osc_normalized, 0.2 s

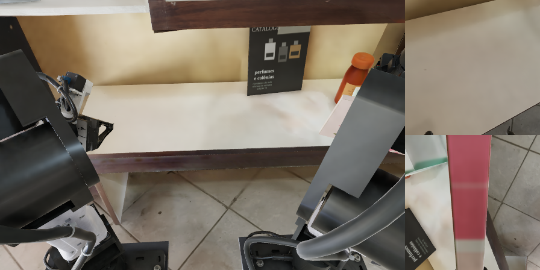R 188 -310 216, 37 -14 -92, -84 36 -40, 11. L 289 230 110, 74 -42 -52, -46 -89 7, 52. Camera -176 14 550, 69 -3 -72, -5 -100 -1

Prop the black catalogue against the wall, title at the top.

[0.000, 0.000, 0.000, 0.000, 0.000, 0.000, 1.00, -0.026, 0.021, 0.002, 0.017, 0.005, 0.031, -0.16]
